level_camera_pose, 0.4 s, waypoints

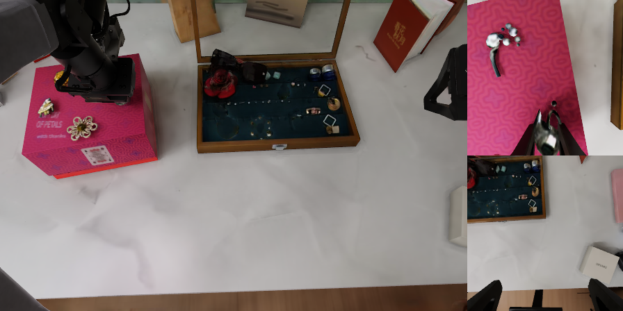R 271 254 217, 0 90 44, 100 0 0, 92. L -221 432 378, -3 94 33, 100 3 1, 25. Camera 559, 0 87 49, 100 0 0
R568563304500590544600500500092 L445608344497594533600503501025

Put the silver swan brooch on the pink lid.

L445608344500595533600500498022
